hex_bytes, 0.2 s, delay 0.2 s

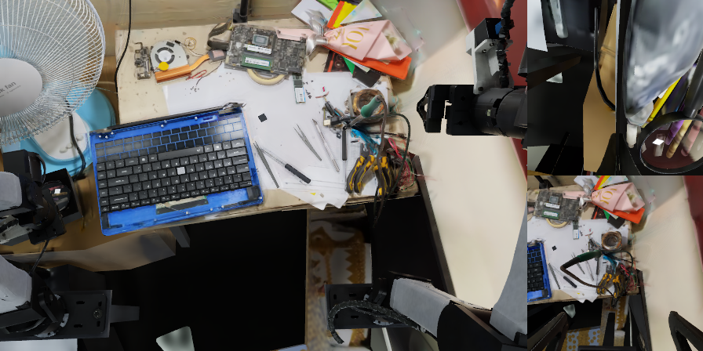R 329 553 290, -4 87 49, 100 2 5, 93. L -386 975 187, -13 99 0, -42 -6 91, 2. Camera 875, 8 95 30, 100 -9 0

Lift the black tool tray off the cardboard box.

8008008008008008000008307846E98368108B9FFF
